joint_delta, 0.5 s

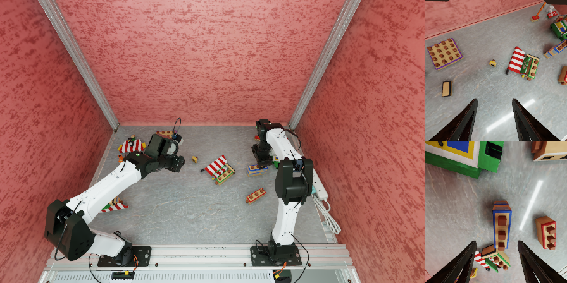R joints 3 117 101 -73 0 84, 396 -283 98, 2 -1 -100, -99 -17 -2, 68. L joints -30 83 70 -37 0 -4, 343 107 194, 55 -32 -77, -45 -89 5, 57. Camera -122 -36 893, 63 -1 -77, -1 -100 1

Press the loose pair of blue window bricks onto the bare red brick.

R496501424565498503499 L500500500500500500501
